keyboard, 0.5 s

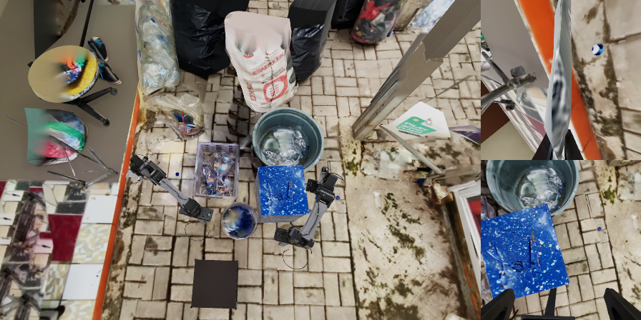R 425 1443 407, 12 88 46, 97 -1 -23, 92. L -770 1897 635, -63 77 6, 71 61 -37, 12. Camera 1748, 0 93 36, 100 0 0

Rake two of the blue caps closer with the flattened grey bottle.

L> a7 f12 q1 x12
